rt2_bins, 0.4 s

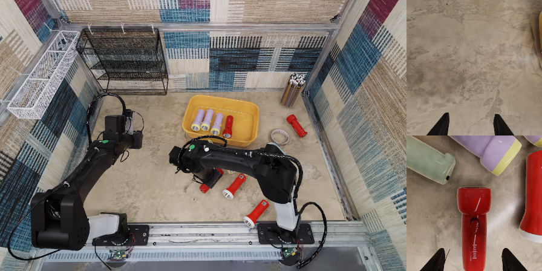R 203 -27 75, 21 -24 -95, -67 -74 4, 58. L 356 277 141, 70 -6 -71, -9 -100 0, 47. Camera -158 -4 892, 56 0 -83, -1 -100 -1

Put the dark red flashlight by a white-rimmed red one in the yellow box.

0 128 128 128 128 128 128 95 128 128 128 128 128 128 128
